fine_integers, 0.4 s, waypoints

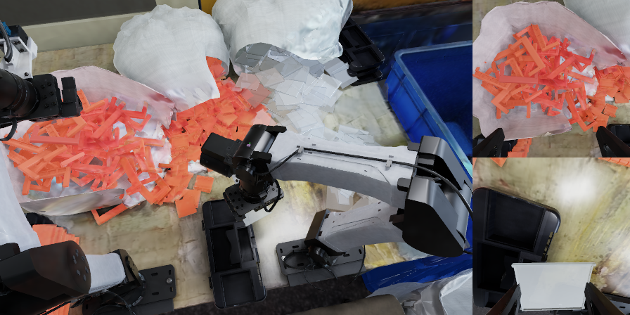R 113 -78 89, 1 -1 -100, 30 -95 1, 66. L 281 268 310, 48 2 -88, 2 -100 -1, 95. Camera -121 1 739, 49 -9 -87, -19 -98 0
11329,-7791,8914,30928,4807,53,6569,28066,26770,30996,-30325,-212,-7695,9460

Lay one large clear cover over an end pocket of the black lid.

-397,-2594,7115,31240,-191,-251,5514,28068,26766,31000,-30326,-211,-7698,9460
